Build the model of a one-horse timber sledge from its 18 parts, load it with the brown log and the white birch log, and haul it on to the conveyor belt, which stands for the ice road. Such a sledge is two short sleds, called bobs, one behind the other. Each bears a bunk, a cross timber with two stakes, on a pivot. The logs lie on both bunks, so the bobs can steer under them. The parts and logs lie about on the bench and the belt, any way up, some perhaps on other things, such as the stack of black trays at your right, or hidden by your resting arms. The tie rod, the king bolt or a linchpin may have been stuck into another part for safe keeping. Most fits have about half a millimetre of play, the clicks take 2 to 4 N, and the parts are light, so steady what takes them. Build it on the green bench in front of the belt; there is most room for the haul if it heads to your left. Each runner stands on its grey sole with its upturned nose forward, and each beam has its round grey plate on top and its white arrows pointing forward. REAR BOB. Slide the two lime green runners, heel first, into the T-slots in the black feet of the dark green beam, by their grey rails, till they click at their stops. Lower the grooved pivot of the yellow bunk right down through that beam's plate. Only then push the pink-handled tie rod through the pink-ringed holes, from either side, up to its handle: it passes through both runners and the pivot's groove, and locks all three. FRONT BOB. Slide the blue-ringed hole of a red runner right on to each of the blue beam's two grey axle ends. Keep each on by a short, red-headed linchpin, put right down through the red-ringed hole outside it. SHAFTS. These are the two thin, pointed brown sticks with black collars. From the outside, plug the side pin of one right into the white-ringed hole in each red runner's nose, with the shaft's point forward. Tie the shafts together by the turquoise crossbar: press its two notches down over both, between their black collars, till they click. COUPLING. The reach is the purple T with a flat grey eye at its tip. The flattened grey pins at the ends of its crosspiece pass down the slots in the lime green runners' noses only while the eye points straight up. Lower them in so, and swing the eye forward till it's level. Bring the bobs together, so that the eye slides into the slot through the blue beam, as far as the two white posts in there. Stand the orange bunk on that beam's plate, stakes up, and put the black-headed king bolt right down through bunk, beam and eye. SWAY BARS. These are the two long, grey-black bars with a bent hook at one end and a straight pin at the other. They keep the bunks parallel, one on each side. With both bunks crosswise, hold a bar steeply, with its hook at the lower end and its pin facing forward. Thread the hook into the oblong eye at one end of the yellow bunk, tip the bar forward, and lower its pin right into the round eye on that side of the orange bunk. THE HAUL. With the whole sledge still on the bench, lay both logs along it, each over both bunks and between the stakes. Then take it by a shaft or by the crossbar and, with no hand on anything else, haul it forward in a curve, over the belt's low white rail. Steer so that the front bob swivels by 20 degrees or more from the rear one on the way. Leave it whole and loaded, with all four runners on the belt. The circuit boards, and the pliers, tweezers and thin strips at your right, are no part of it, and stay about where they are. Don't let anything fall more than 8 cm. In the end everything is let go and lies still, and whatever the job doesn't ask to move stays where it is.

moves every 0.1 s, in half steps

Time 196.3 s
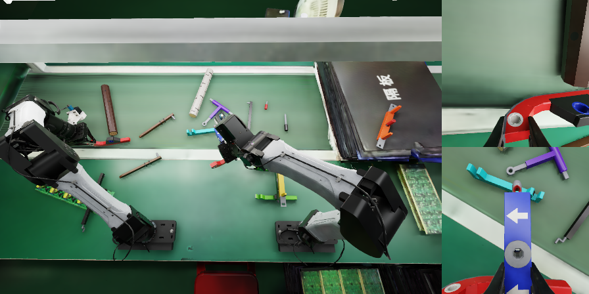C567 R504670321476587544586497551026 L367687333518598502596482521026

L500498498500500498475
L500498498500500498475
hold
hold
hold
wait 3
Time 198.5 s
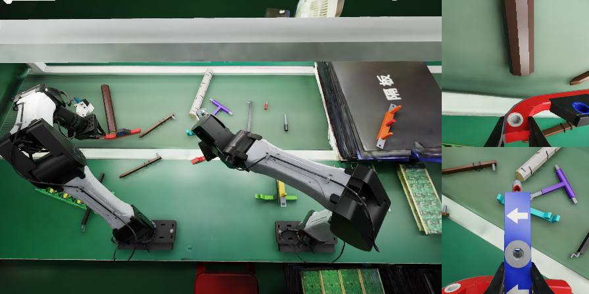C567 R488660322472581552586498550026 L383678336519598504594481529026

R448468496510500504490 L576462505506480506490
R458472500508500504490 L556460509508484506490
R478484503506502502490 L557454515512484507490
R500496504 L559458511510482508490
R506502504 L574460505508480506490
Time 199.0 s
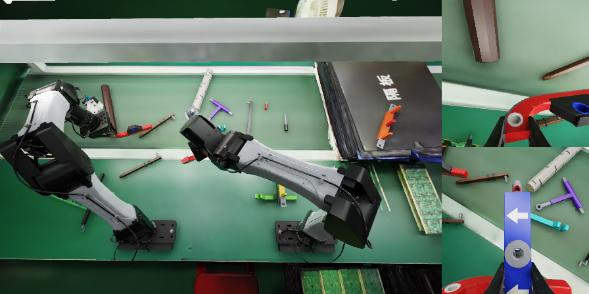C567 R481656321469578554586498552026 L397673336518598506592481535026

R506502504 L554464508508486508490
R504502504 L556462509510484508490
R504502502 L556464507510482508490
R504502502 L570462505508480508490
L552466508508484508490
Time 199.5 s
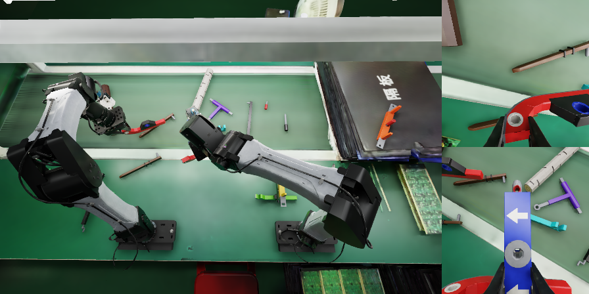C567 R481656322470578555586497551026 L412668338517598508590481539026

L550464508508482510490
L550466504508480510490
L562462503508478510490
L548466504510484510490
L546466504510482510490
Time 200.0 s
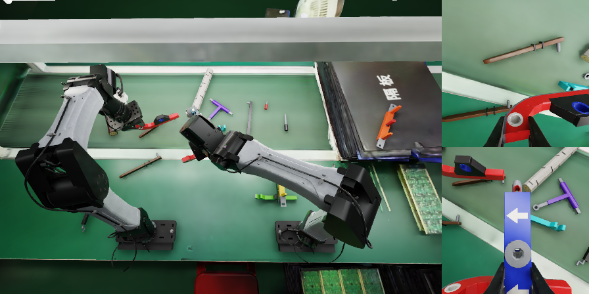C567 R482656322471578555586497550026 L426663339515598511588481543026

L548468504508480510490
L562464503508478510490
L546468504508484510490
L544462508512486509490
L541458512514486509490
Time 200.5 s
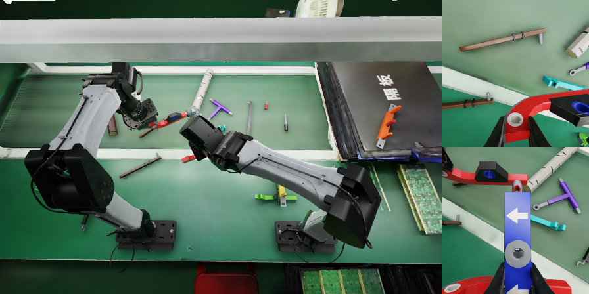C567 R482656322471578555586497550026 L438661339513599511586483548026

L543452516516488509490
L545450516518490507490
L527456513518490507490
L514464503514490507490
L508468500514492507490
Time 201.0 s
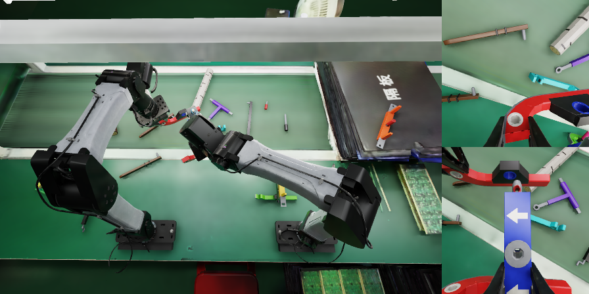C567 R482656322471578555586497550026 L447657340512598513586483549026

L510470498514494507490
L508470496514496507490
L506474494512496505490
L504480492510496506490
L504484490510496506490
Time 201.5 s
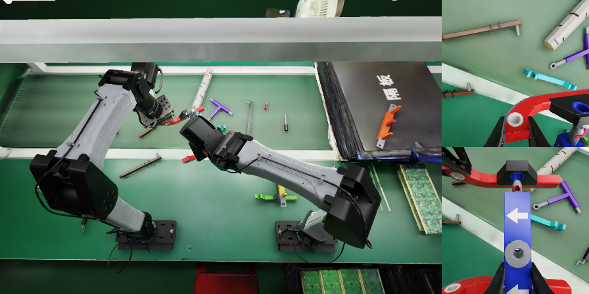C567 R482656322471578555586497550026 L451655339512598515586482548026

L502486490508496508490
L498486494510496508490
L492486498510494508490
L488486501510494506490
L488486501510496506490
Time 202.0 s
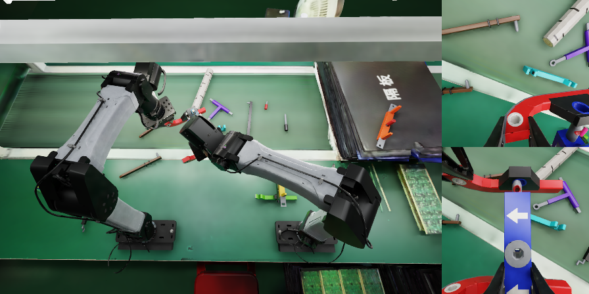C567 R482656322471578555586497550026 L452655337511598515586483548026

L488486501510496506490
L490486502510496506490
L494490506508498504490
L498498508
L500504506
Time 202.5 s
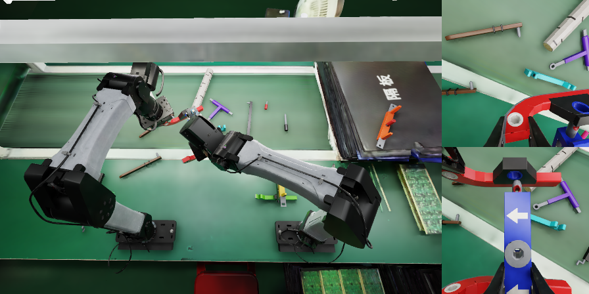C567 R482656322471578555586497550026 L451653338509598519585483549026

L502504502
L502504500
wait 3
L504502498
L506502494502500500490
L508504492
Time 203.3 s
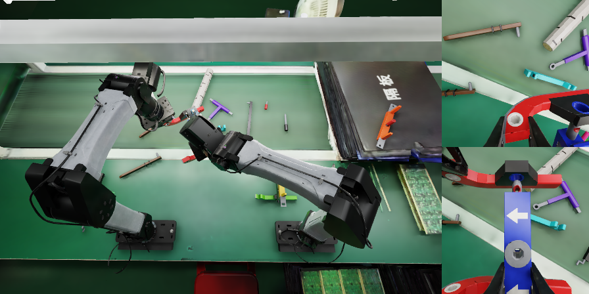C567 R482656322471578555586497550026 L451654337509598519586483549026

L506500492
L504494494
L504492494
L506494490
L507494488
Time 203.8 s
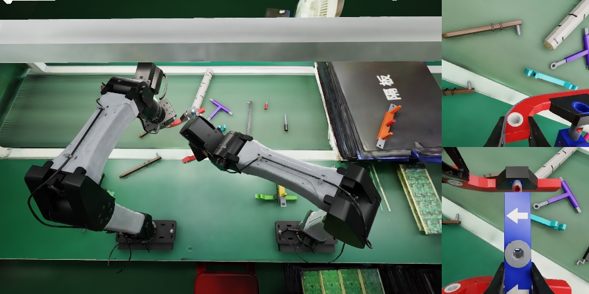C567 R482656322471578555586497550026 L452655336508598520586483549026

L505494488
L505494488
L506496490
L506496490
L504496492
L504496492
L504496492
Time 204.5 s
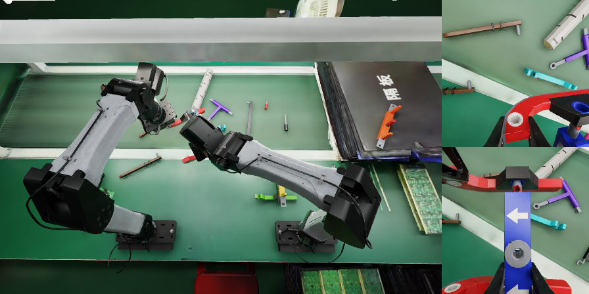C567 R482656322471578555586497550026 L452654336507597521585483549026

L502498492
L502498494
hold
hold
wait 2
L502502498496500496490
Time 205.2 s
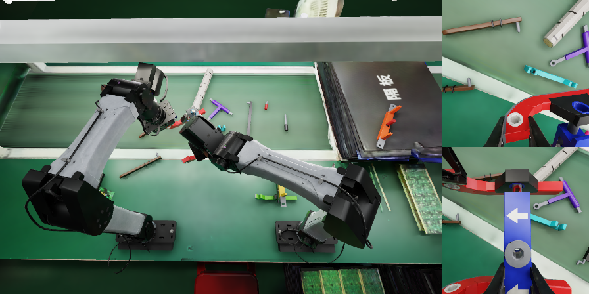C567 R482656322471578555586497550026 L453654335508598520585483549026

L502504496492500494490
L506504490494500494490
L511504487
L513504485
L511504483
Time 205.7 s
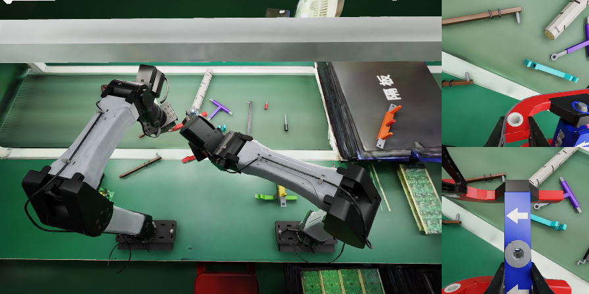C567 R482656322471578555586497550026 L454655332511598517586482549026

L507502488
L506502492502498502490
L506502494
L506502492506498502490
L506502492506498502490
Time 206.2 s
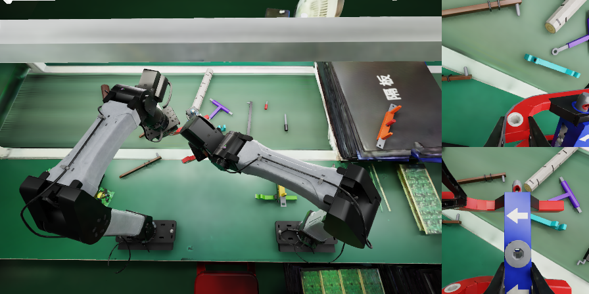C567 R482656322471578555586497550026 L456655329510598518586482549026

L504502496
L504500498
hold
hold
L502500498
L502500498
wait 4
L500500500
L498498502
L498500496496500500514
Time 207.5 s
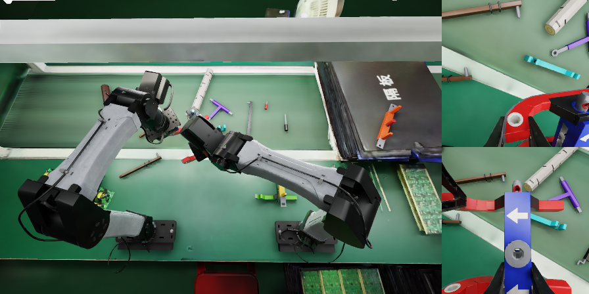C567 R482656322471578555586497550026 L456655329509598520585482549026

L496502492494500500514
L496488492496500500513
L492474494
L492460500504498502500
L492450510508498502500
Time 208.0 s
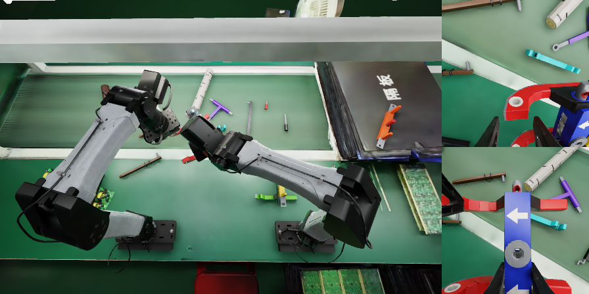C567 R482656322471578555586497550026 L456652327511598518585482549038

L492462510506498502500
L492478510
L492492506
L492494508
L492494510
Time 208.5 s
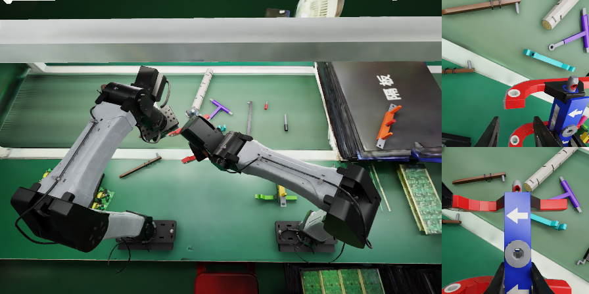C567 R482656322471578555586497550026 L456649326511598518585482549038

L493494512
L493496512
L492500510
L494504506
L496506504
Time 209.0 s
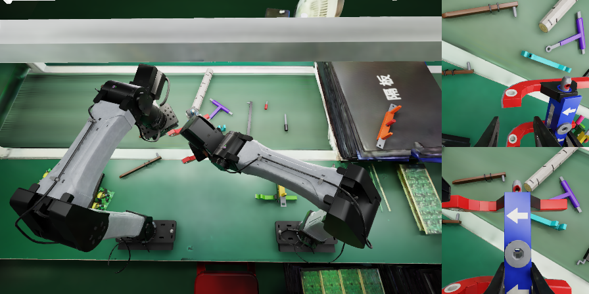C567 R482656322471578555586497550026 L456648327511598519585481548038

L496506502
L496504502
hold
hold
hold
R519514483496512500490
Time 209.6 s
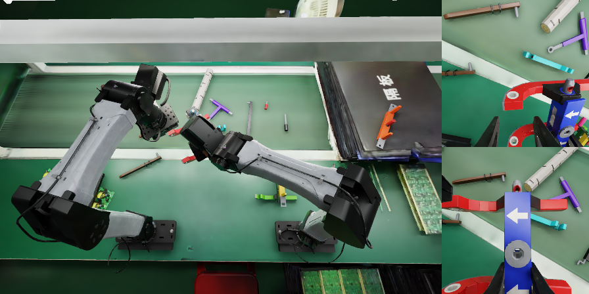C567 R482656322471578555586497550026 L456648327510598519586482549038

R541528466494524502490
R554538454492530502490
R560534443492532502490
R558522445494534506490
R558522447494534504490
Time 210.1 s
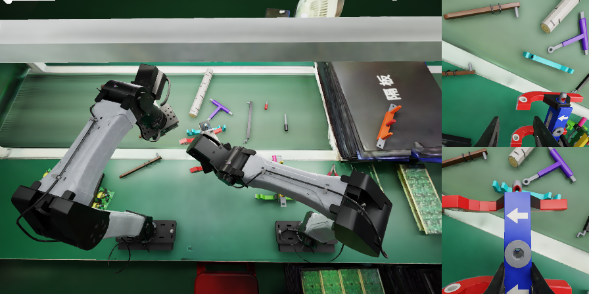C567 R491665312480581554593499536026 L456648327510598519586482549038

R564530443494532502490
R568536443492532500490
R568536443492530498490
R565536441492530498490
R561536441494528500490
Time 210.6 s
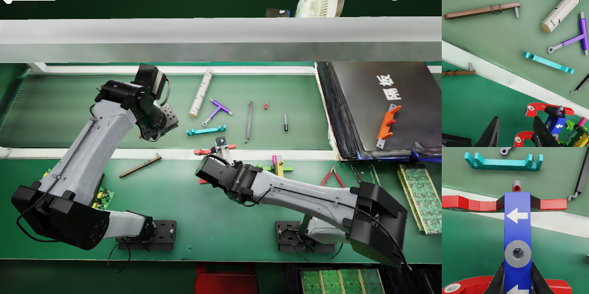C567 R499671302487584553597501522026 L456648327510598519586482549038

R556534447496524498490
R550534460496518496490
R541532472498514496490
R535530478500510496490
R529526481502508496490
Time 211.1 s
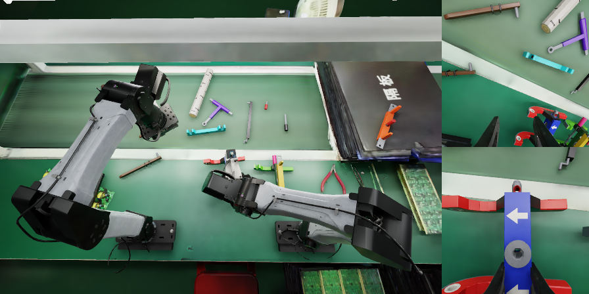C567 R506680293492586550599501513026 L456648327510598519586482549038

R521514487502506498490
R520512493502504496490
R520512497502504494490
R522516497502502492490
R524520495502502490490
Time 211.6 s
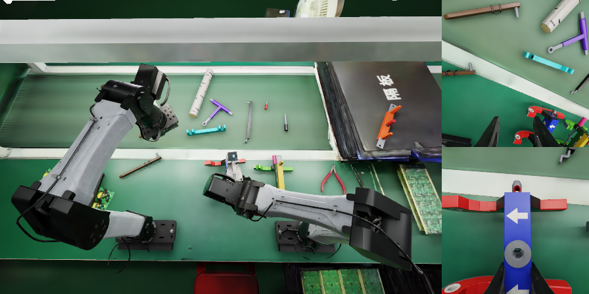C567 R506681292492586551599502512026 L456648327510598519586482549038

R528524495501502488490
R526524495499502488490
R524520495499502488490
R522514495500502490490
R522512495502502490490
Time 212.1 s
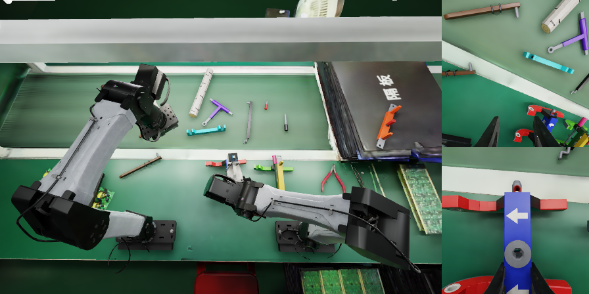C567 R507683292493586551599502511026 L456648327510598519586482549038

R522512495502502490490
R524512495500500490490
R522510497500500490490
R516506497500500492490
R512504499
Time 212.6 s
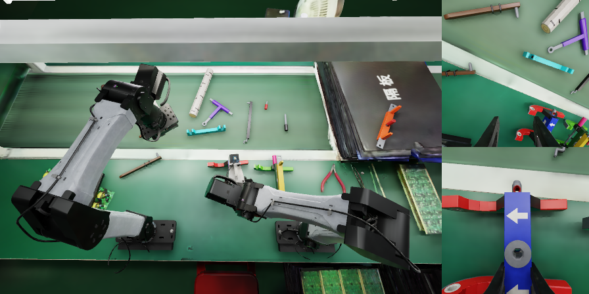C567 R509684292495586551599499511026 L456648327510598519586482549038

R508502500
R506502500
hold
hold
hold
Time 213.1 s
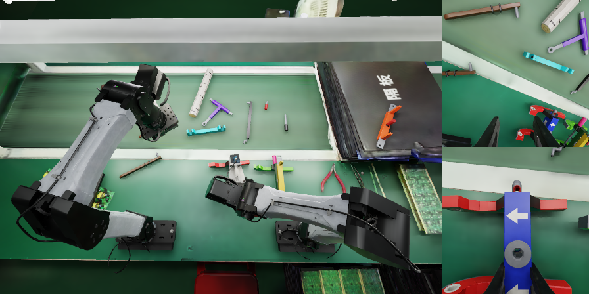C567 R510684292497586551599497511026 L456648327510598519586482549038

hold
R498504500
R498510500
R500510500
R498510500
R498506500
